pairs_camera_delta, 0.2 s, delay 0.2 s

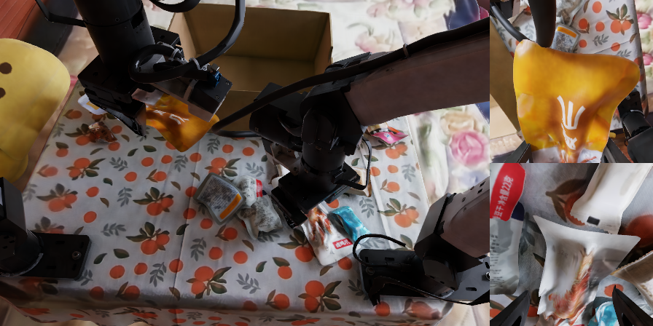R 108 73 606, 3 59 81, 80 -50 34, 80. L -117 -67 465, 5 55 83, -44 76 -48, 56. Camera 557, 0 -58 -81

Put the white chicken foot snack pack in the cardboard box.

R: position x=+2 y=+4 z=+8 rotation rx=+0.7 ry=+1.1 rz=+0.4 grip=-1 | L: position x=-8 y=-41 z=+35 rotation rx=-0.2 ry=-0.4 rz=+1.9 grip=-2
